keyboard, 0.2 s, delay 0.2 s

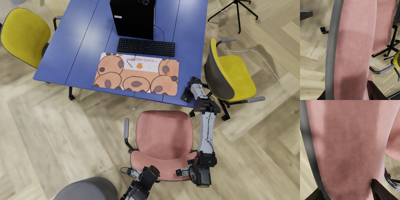R 254 1024 -63, 4 96 -27, -18 27 94, 66. L 2 1026 -67, 21 94 27, 27 -32 91, 51. Camera 1074, 0 94 34, 100 0 0

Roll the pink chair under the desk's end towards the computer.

R> w1 x2 L> x9
